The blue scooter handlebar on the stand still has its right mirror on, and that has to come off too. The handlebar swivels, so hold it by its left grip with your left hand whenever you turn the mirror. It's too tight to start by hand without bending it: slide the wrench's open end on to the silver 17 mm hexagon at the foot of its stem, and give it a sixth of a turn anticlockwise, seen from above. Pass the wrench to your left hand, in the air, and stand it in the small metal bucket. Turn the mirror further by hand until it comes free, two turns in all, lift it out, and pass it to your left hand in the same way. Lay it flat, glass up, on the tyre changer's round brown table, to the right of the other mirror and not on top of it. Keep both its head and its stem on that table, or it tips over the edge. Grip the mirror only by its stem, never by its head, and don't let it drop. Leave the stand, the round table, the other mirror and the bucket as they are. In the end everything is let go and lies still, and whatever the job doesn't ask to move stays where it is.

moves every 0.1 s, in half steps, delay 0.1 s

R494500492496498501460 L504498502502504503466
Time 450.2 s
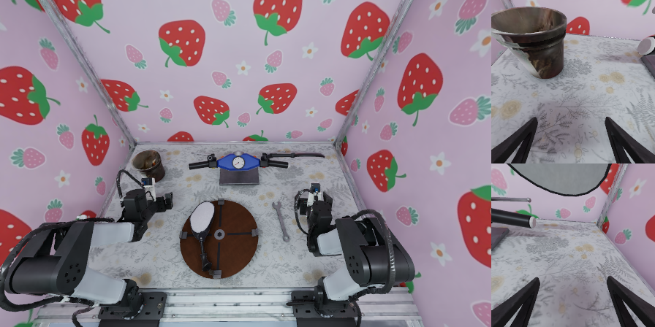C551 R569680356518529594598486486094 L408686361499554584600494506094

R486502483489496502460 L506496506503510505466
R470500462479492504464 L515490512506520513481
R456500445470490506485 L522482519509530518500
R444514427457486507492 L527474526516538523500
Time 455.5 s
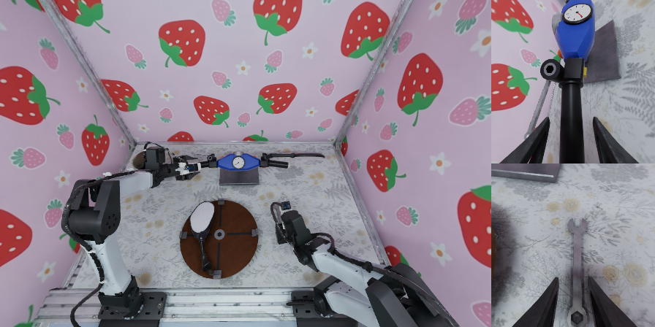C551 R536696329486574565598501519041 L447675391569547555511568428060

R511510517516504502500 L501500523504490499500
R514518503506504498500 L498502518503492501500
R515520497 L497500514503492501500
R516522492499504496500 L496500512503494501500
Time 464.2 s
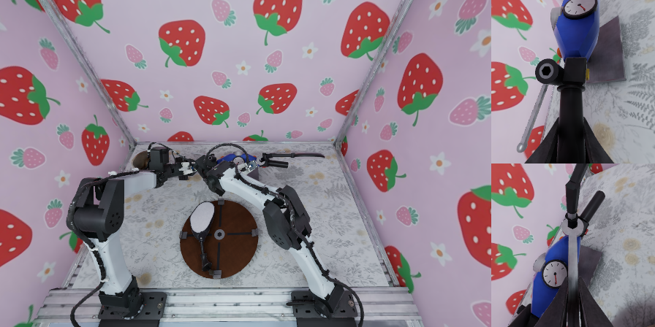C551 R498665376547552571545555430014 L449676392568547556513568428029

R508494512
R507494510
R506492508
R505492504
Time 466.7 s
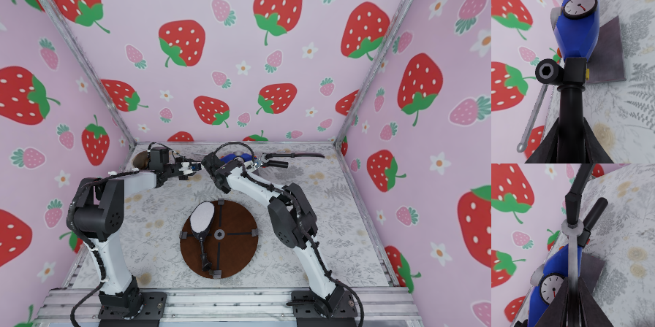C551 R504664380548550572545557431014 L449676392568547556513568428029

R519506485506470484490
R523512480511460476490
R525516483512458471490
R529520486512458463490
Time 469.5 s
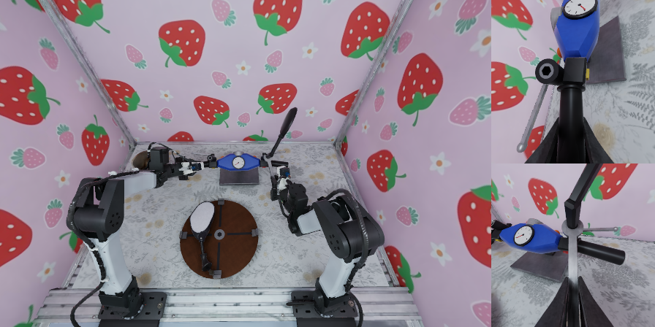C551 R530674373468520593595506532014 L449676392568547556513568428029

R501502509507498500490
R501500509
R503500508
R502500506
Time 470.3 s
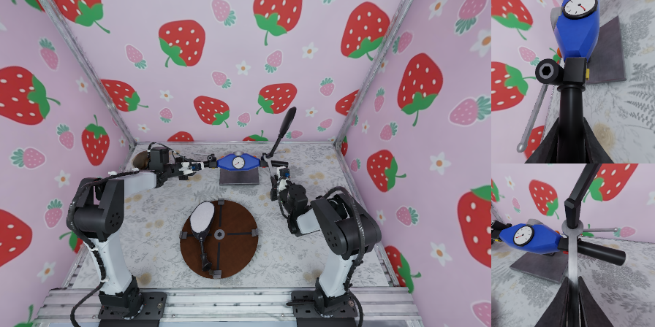C551 R529674373469518593595506531014 L449676392568547556513568428029

R494530456497518514490
R501544437498512511490
R488524428504504509490 L496498498500500500537
R462480439514498510490 L495496496500500500537
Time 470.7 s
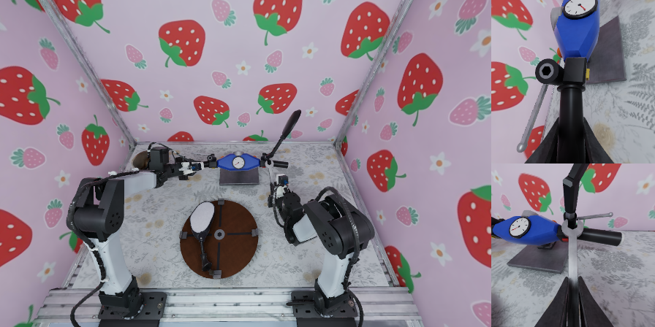C551 R530681366478523595598508520014 L449676392568547556513568428031

R429424458526488514490 L481486482498500501531
R418398471530486516490 L471478464
R422386477532486515490 L466472448496504501500
R443412483523488513490 L481488450493506500500
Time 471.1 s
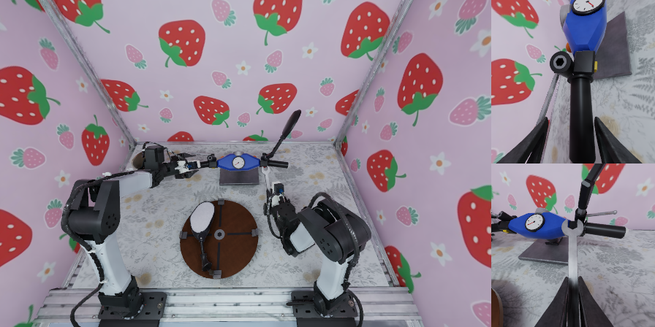C551 R522675359476515596597507523014 L442671392566545561515571431065

R443424483521488510490 L491494446486508497500
R437426482520488508490 L497496442478508496500
R421412476522484507490 L496490433474506493500
R433422482518484509490 L500496442477506494500
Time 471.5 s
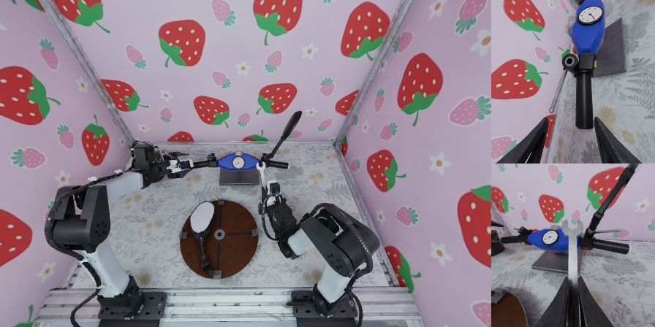C551 R516667357474507596596506526014 L438665388566545560516570431065

R426410480520484508490 L520490441464504490500
R415404473522482507490 L541488439450504486500
R392384461525478505490 L553472436439500481500
R386370458531478506490 L562448437437498477500
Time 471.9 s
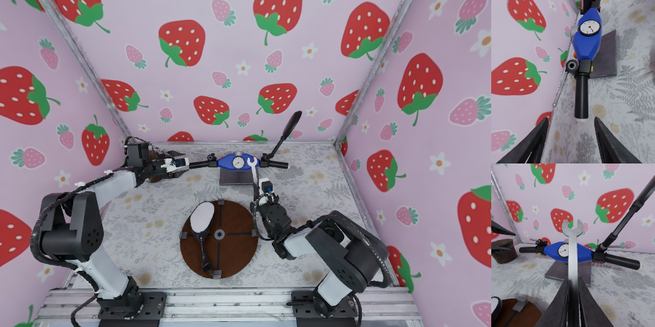C551 R508657354470500595595505530014 L438660384567548557519563425065

R394372460529480504490 L566442430436498476500
R398382460527482504490 L564450426430496475500
R420408467521484503490 L560460424426496475500
R440426471517486503490 L560462424424496476500
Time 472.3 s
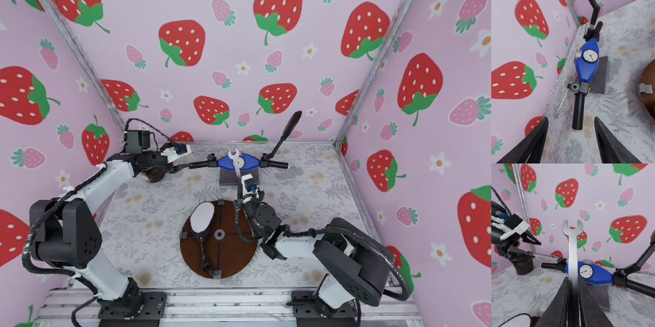C551 R491639350463485592593501537014 L446646379571552548528542413065

R462450479511488502490 L560458424424496476500
R472464483508488504490 L562458423424496476500
R473466482506488506490 L560464421422496477500
R473464482506486508490 L562470423420498477500
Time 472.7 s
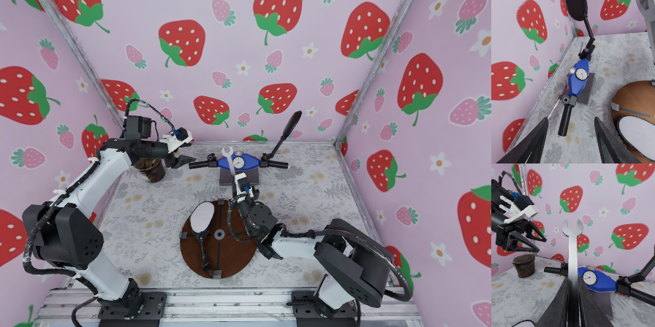C551 R490637349464485592593498537014 L452634374575554540533521408065

R473464482506486508490 L561476426420498477483
R472462480507486510490 L560482428418498478483
R476464482507488510490 L559486430416496479490
R482476488504490507490 L557484433419498480500
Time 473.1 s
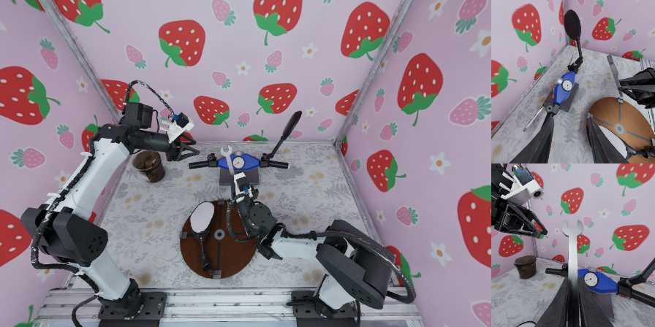C551 R489635348463483591593499538014 L459622368580553529537495407048

R490488492502492503490 L544498444432500485500
R495496496 L540504449436500487500
L537510454440502489500
L537508458446502491500
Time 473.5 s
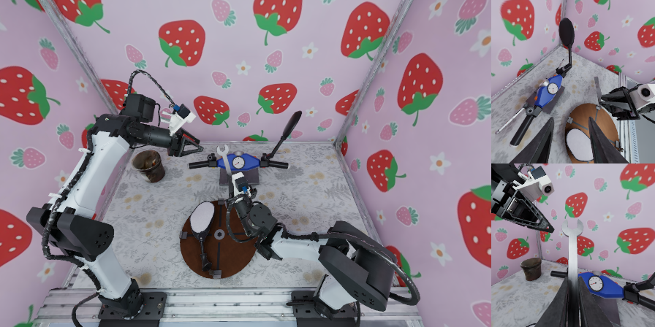C551 R487633347459481589591500542014 L465614363584551520539471413048

L535510459451504492500
L532514462455504494500
L527520468463504496500
L524522472466504496500
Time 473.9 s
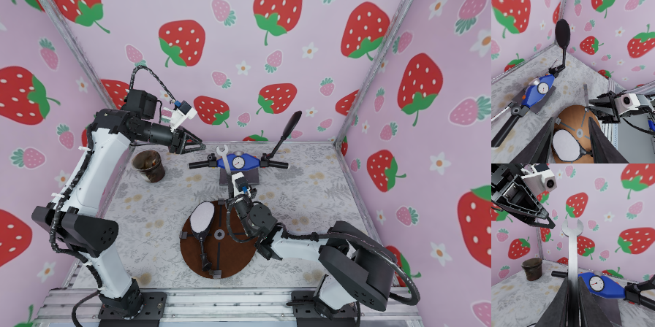C551 R486633347459481589591500542014 L467611361585549516539461416048

L526522473466506496500
L527518472466506496500
L529514471468506495500
L527518472468506495500
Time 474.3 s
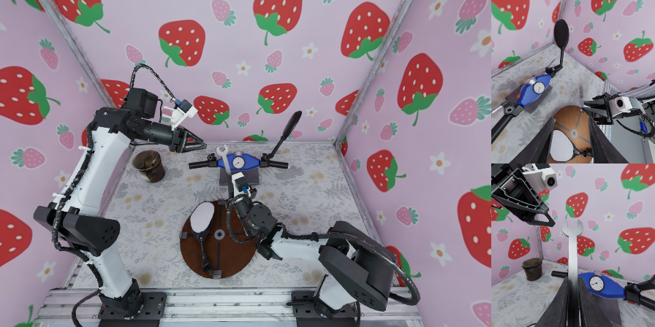C551 R486633347459481589591500542014 L468609360586548515539456419048

L523522477470506498500
L520524479474506498500
L519526482476508499500
L518532481476508499500
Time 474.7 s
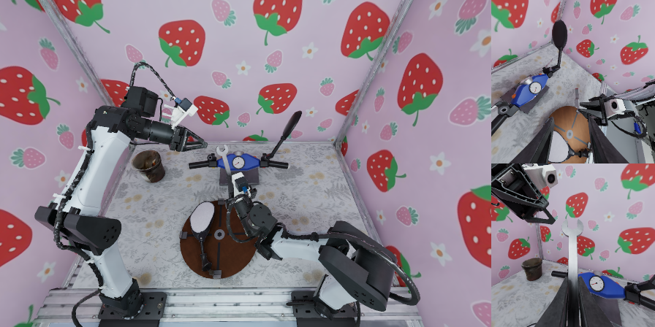C551 R486633347459481589591500542014 L469608359587547514538452421048

L518532481478508500500
L519532482478508500500
L516530484479506502500
L511528491484504501500
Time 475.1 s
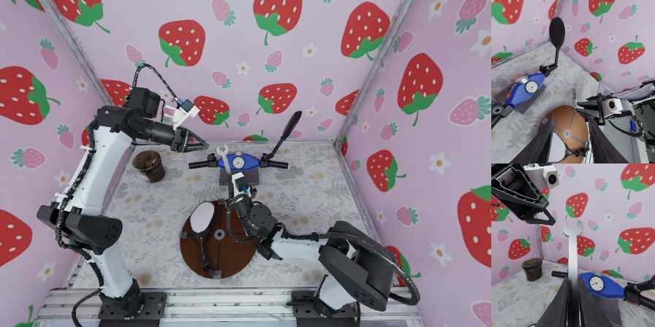C551 R487633347459481589591500542014 L470609357588547510536449422048

L504516495491502501500
L499502496
L499496498
L499496498
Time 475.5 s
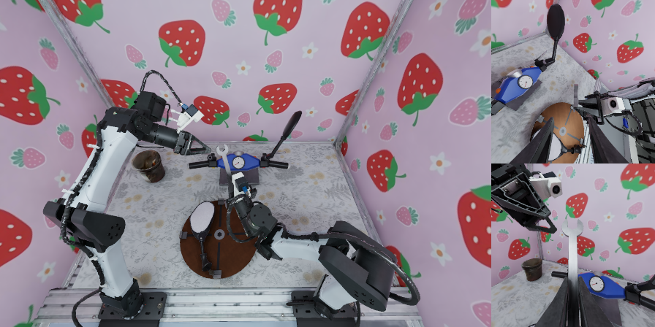C551 R487632347459481589591500542014 L471612356587549505536444425048

L500496500
L498496501
L498496501
L498496501
L498496501
L500496500
L498496501
L498496501
L498496501
L498496501
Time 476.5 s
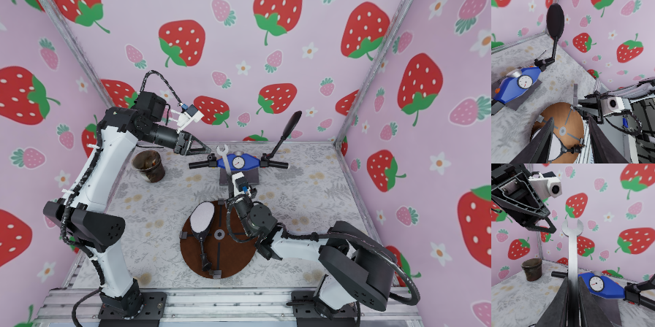C551 R487632347459481589591500542014 L471612356587548505536444425048

L500496500
L500496500
hold
L526504509504496499500
L553512518510494501500
L567522513506496501500
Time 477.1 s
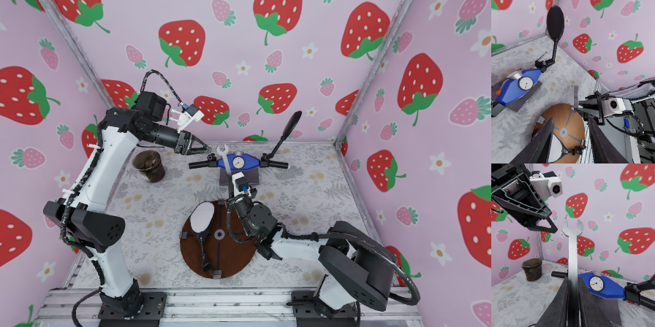C551 R487632347459481589591500542014 L473613357588548506535445424048

L568522508506496501500
L548522507499494503500
L534528504496492505500
L518516505496492505460
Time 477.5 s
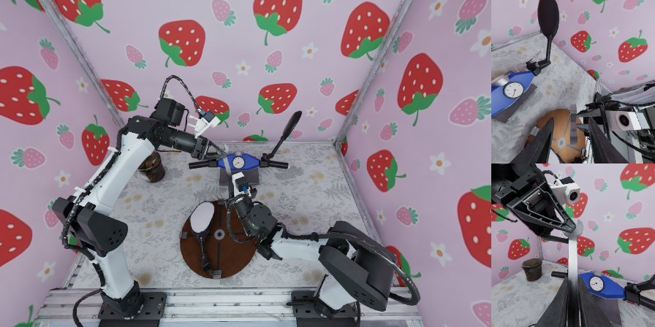C551 R487632347459481589591500542014 L484618357588548503534444424048

L508510504498492504460
L502500506499494503471
L497502509502492503492
L496500508502492503494
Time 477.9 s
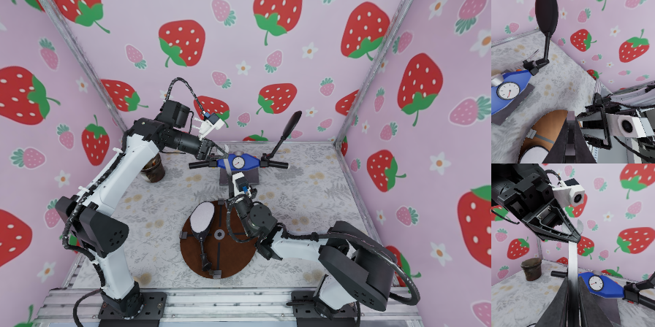C551 R487633347459481589591500541014 L486620356588548502533443425007

L496502508501492504494
L496500508501492504494
R498498501501500502528 L496500508499494503494
R498498501501500502528 L497500507499494503494
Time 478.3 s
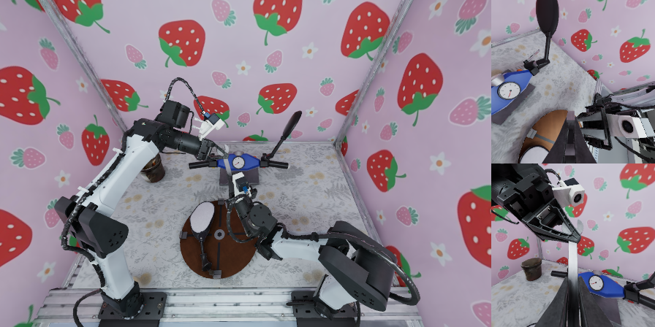C551 R487633347459481589591501542018 L486620356587549504535444425007

R498500501502500499522 L498500504
R498506501 L502496496
R497510502 L501494494
R497510502 L503494493502506496494
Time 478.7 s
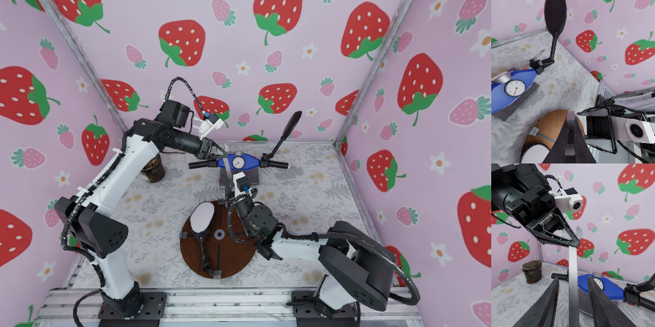C551 R487631347460479589591501541040 L485621358586551507539444427007

R502512489 L503494493502506496494
R508514476 L503494493502506496494
R525520462493502500500 L493496497503504498494
R540514452491504504500 L484498501506500501494
R555500478486512512500 L457504514510494508494
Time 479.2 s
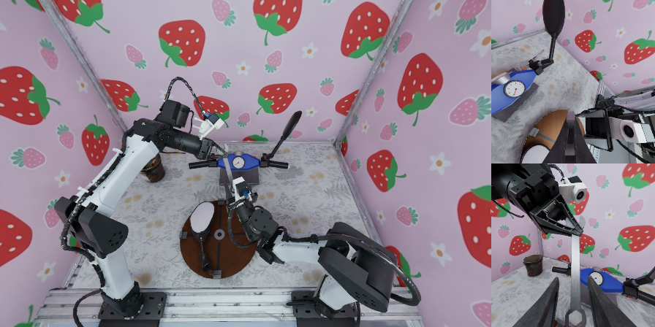C551 R489636342458483589591499543040 L485620358586551506538445426007

R560498508479516516500 L431508527515488512494
R550508524476518514500 L428510529516488516494
R549520537471518510500 L422516531518486519494
R549520544469518511500 L421520529517486522494
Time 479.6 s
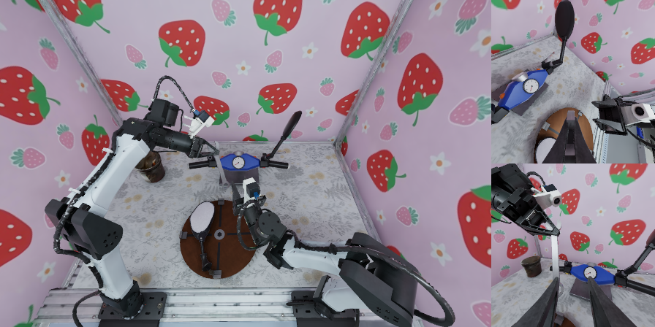C551 R495636343464488593593508537040 L475621362583553515544452424007

R549510552468520514500 L413524532518484524494
R537500538476516514500 L430520525513486520494
R534500537476514514500 L428520526516486521494
R540504538473516513500 L428522529517486522494
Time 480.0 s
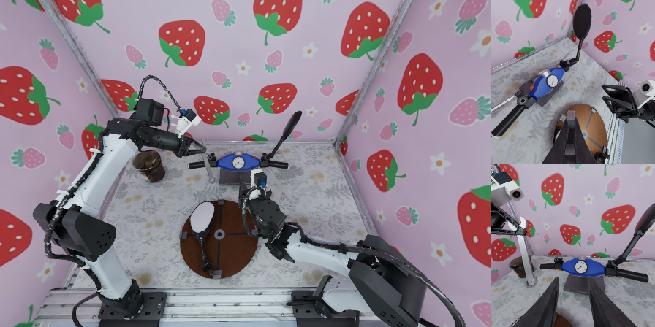C551 R501638350472499596595516528040 L464623367578558525553462424007

R548502547471518514500 L415524535518484524494
R537496533477514513500 L430516532518486519494
R536498532477512513500 L428514536521484520494
R535502534476512514500 L426514537522484522494
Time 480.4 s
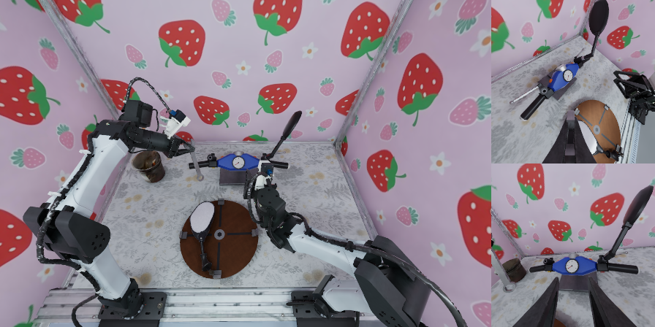C551 R507640357480510598596523517040 L453626370571562534561472426007

R543500543472516516500 L415514542523482523494
R533498531477512513500 L429508538521486520494
R530506530474512512500 L426510540521486520494
R532518534471512510500 L424512541522486522494
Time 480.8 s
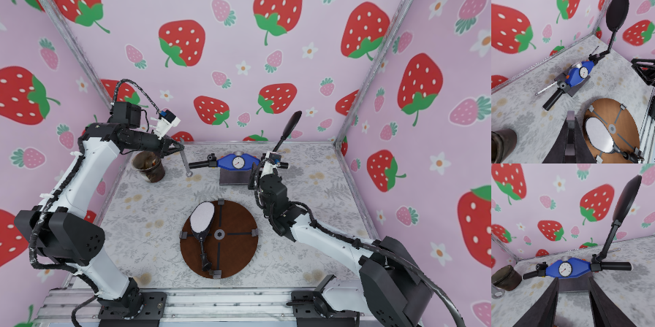C551 R512639362486517598595530508040 L443627374564564543567481428007

R539518544469514511500 L413514543523482523494
R532516534475512509500 L426508537521484520494
R530518530473512511500 L426506537522484522494
R533520531471512510500 L424504541524484522494
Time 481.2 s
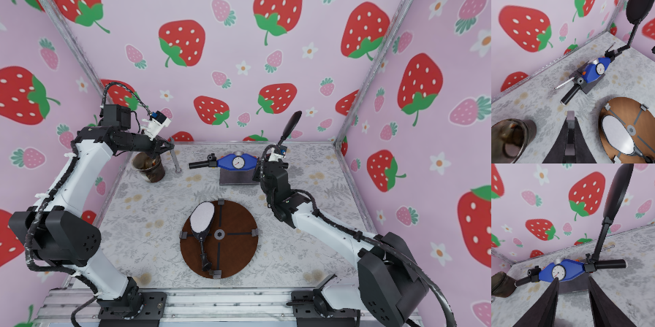C551 R518641369491529595593536498040 L432630379555565553573493432007

R541514543468516514500 L412506544526482524494
R534512530475512509500 L423502539521484520494
R531516525473512511500 L424502541523484521494
R530520523472512509500 L422502542524484522494
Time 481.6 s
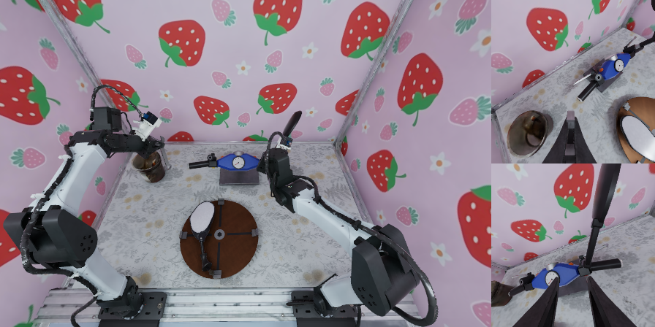C551 R523641375496538592591539488040 L422632383547564561577503437007

R537514533472514512500 L411508547526482524494
R530510523477512508500 L424502541522484522494
R525512512480510506500 L421502543523484521494
R517512508482508505500 L420508546524482522494
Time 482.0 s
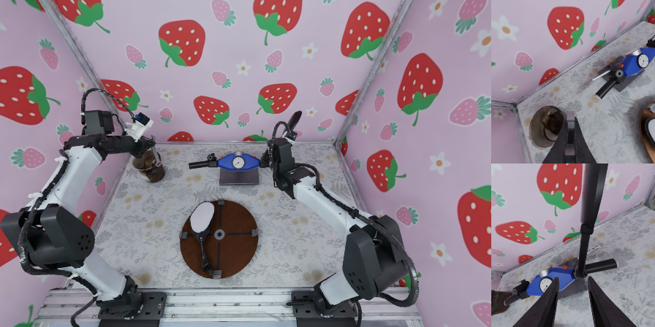C551 R527643380499548588588542478040 L410634388537561570581516443007

R518510509484508506500 L416516547523482523494
R517504508489506505500 L418536543522482522494
R513502501492504503500 L430554542521484520494
R508498497494504502500 L448554534514488514494
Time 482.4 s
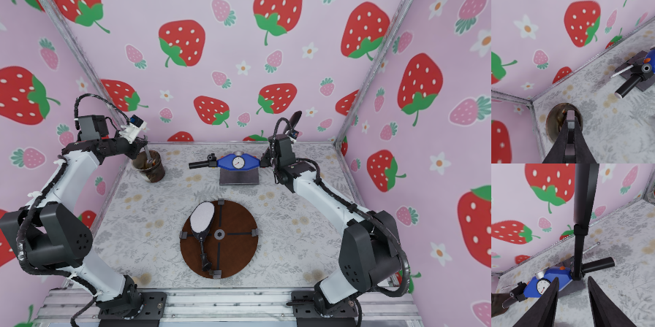C551 R529645382500553585587542474040 L401640391528558576582526449007

R506496498 L465558531512490511494
R507494500 L474560529513492508494
R507494500 L479574526508492509494
R506494501 L478578522504494507494
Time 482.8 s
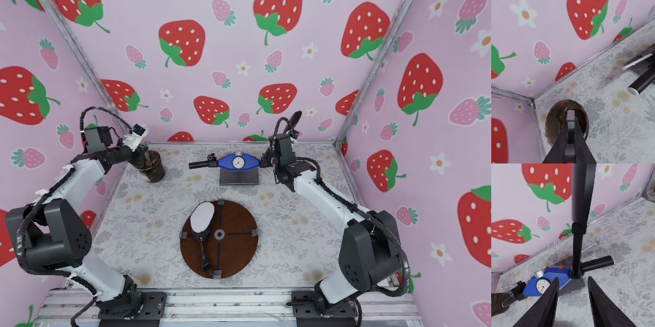C551 R529644382500554584587542473040 L399650392526557578582529451007

R506498501 L479566526507494507494
R504500499 L481560525507494507494
R504502499 L481554522506494506494
L480538521503492505494
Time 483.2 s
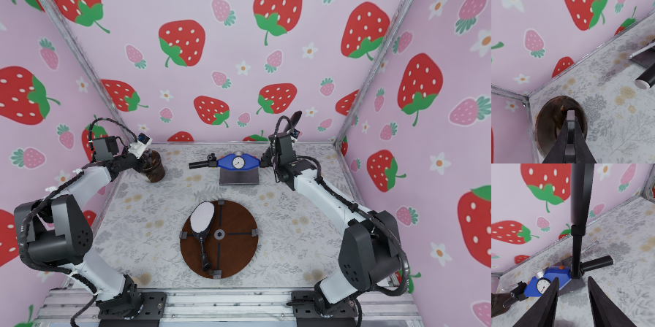C551 R529644382501555584586542472040 L399657392526556578582530451007

L480534521503492505494
L481534518503492505494
L481540515501494504494
L483546514499494503494
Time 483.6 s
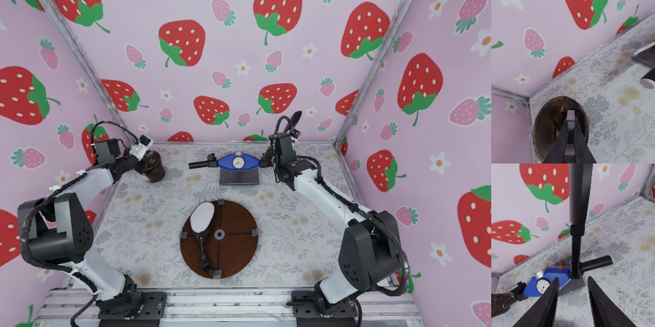C551 R529644382501555584586542472040 L399659393525555580582532452007

L483544514499494503494
L482540512499494503494
L482538512499494503494
L482532512501494504494
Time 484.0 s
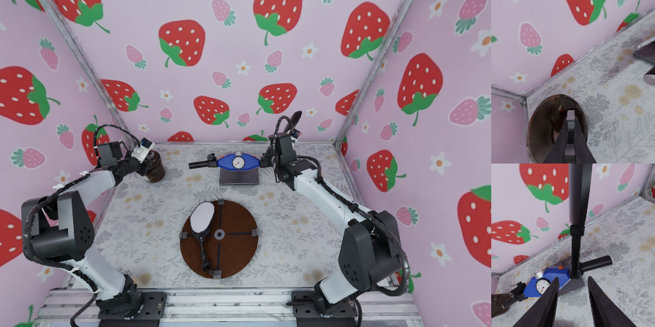C551 R529644382501555584586542471040 L399663393525555580582532452007

L483530511499494503494
L483528511499494503540
L484526513499494503540
L485528510498494504540
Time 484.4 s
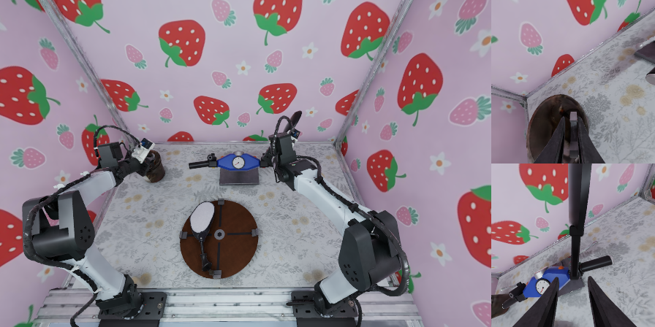C551 R529644382501555584586542471040 L398663394525554580582533453031

L486532507495494503515
L486530504494494502509
L489522502496494501500
L491510501
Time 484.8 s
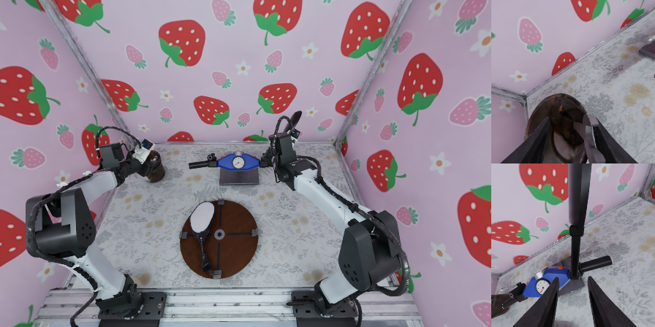C551 R529644382501555584586542471040 L397666395523555580582533453059

L496502501
hold
hold
hold
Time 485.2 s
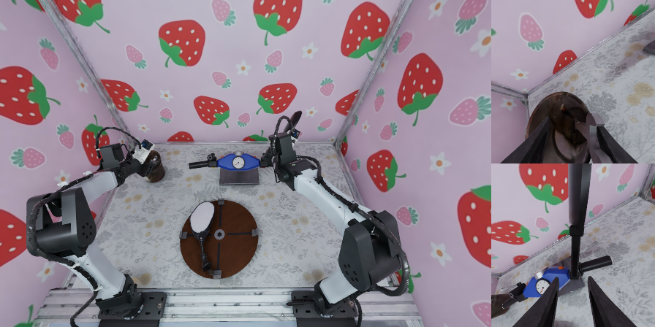C551 R529644382501555584586542471040 L396666395522555580582533454059

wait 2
L503488491
L504474485
L509444467
L511412452500502500500
L528398448505510504500
L541402453510518508500
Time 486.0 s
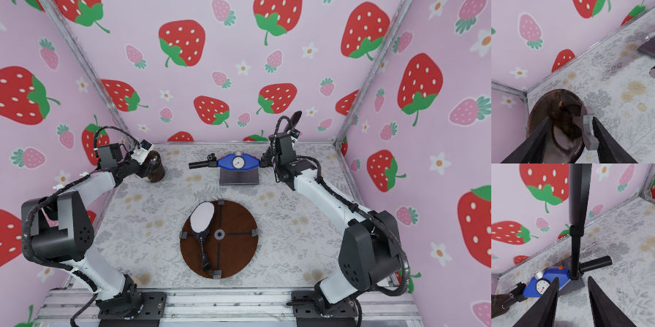C551 R529644382501555584586542471040 L397660390522556580583533454059

L562442466512532511500
L579476474512542514500
L594496478513550516500
L600494481517554518500
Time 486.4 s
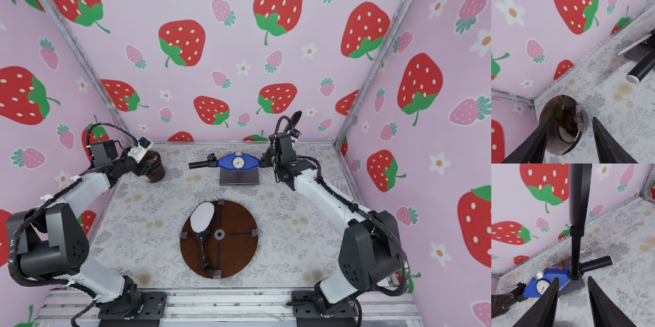C551 R529644382501555584586542471040 L404656387530554579574539445059

L598488488524556518500
L594490490527556518500
L593500491527556518500
L591510492524556518500
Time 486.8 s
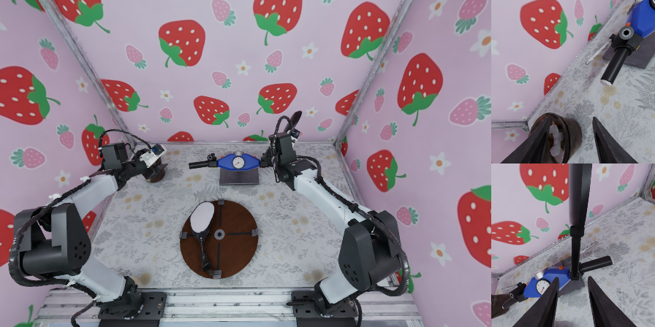C551 R529644382501555584586542471040 L415657385542551575558549435059

L587524493523556516500
L578528491520554516500
L563520489518544512500
L555514489517538511500
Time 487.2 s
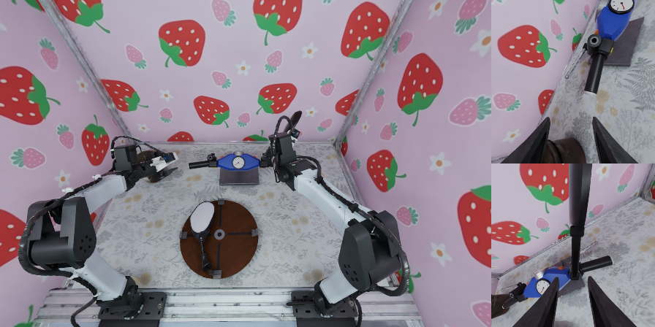C551 R529644382501555584586542471040 L426663385555549567535559427059

L550508488516534509500
L547510491513532506500
L543512488511528505500
L539510491508526504500
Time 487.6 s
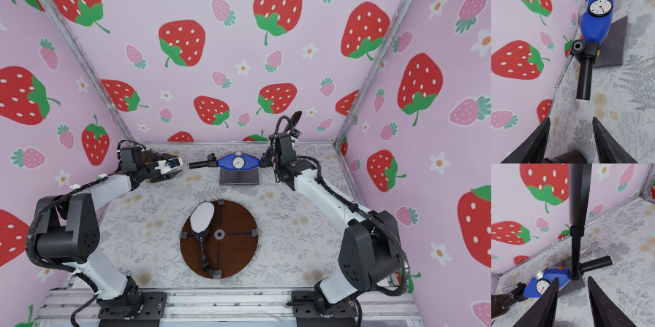C551 R529644382501555584586542471040 L430665385561548563524565428059

L534504489507522503500
L532502491506520501500
L532502491506520501500
L533502492506520501500
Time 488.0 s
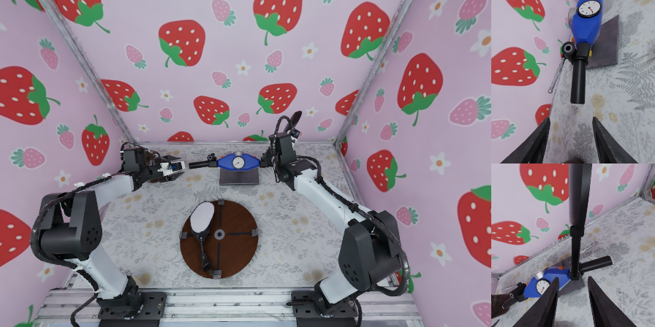C551 R529644382501555584586542471040 L432667384563548561518567428059

L533500492504520499500
L528496496504516499500
L524490496503514498500
L522486497503512498500
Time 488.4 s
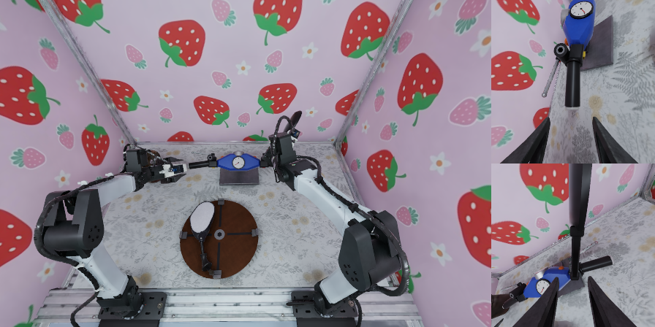C551 R529644382501555584586542471040 L433669384565549559515567428059

L522484497503510498500
L522484497502510496500
L518488498502508496500
L511492498501506497500
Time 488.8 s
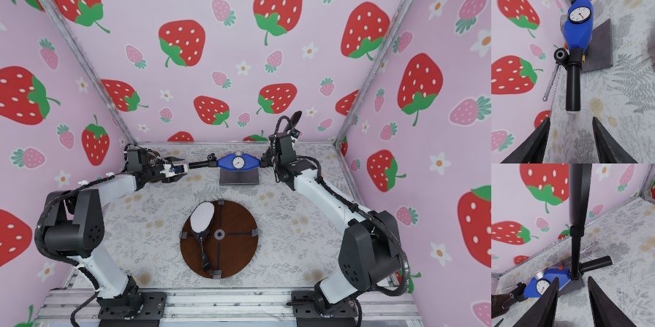C551 R529644382501555584586542471040 L435667384567547557513569429059

L505498497
hold
L501504497
hold
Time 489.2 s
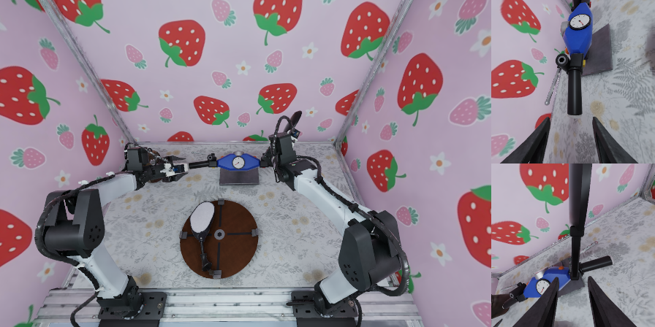C551 R529644382501555584586542471040 L436667384568547556512569428060

hold
hold
R496516512501502504510 L516508523503498501500
R492532524502504506510 L532514548507496500500
R493538529500506507506 L535514556510496501500
